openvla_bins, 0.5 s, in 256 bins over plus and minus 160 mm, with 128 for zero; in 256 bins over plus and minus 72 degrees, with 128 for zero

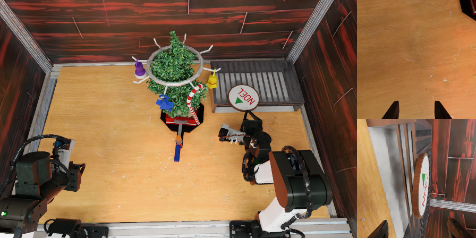R 261 0 925, 1 -74 67, 1 -67 -74, 67. L -313 142 737, 11 -22 97, 99 13 -8, 36. Camera 924, -2 -46 -89

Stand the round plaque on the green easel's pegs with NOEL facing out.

129 129 136 128 128 128 193 128 128 128 128 128 128 101
